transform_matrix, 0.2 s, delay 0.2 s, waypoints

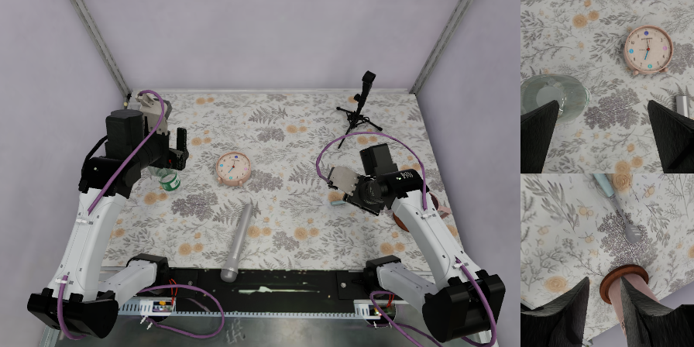R 204 -286 130, 35 8 -93, 87 -40 30, 28. L 279 248 277, 79 -20 -58, -25 -97 0, 85. Camera -183 -4 945, 51 3 -86, 2 -100 -2
right matrix: 0.346 0.869 0.353 0.204 0.915 -0.396 0.078 -0.286 0.208 0.296 -0.932 0.130; gripper: 0.028
left matrix: 0.559 -0.248 0.791 0.279 -0.145 -0.969 -0.201 0.248 0.816 -0.002 -0.578 0.277; gripper: 0.085

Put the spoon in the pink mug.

right matrix: 0.253 0.919 0.303 0.223 0.967 -0.254 -0.036 -0.271 0.044 0.302 -0.952 0.137; gripper: 0.030
left matrix: 0.559 -0.249 0.791 0.279 -0.146 -0.969 -0.201 0.248 0.816 -0.003 -0.578 0.278
